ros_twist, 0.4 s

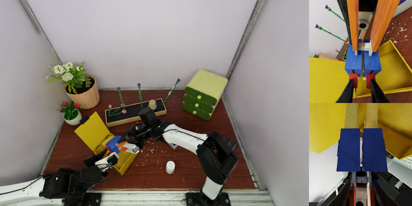R 202 97 190, -29 88 -37, -52 -48 -71, 33. L 164 165 173, 86 -28 -44, -52 -51 -68, 28. Camera -113 -69 877, 64 2 -77, 0 -100 -2

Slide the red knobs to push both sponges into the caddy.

right_twist: {linear: {x: 0.000, y: 0.001, z: 0.000}, angular: {x: 0.00, y: 0.00, z: 0.00}}
right_gripper: {position: 0.000}
left_twist: {linear: {x: 0.000, y: 0.000, z: 0.001}, angular: {x: 0.00, y: 0.00, z: 0.00}}
left_gripper: {position: 0.028}
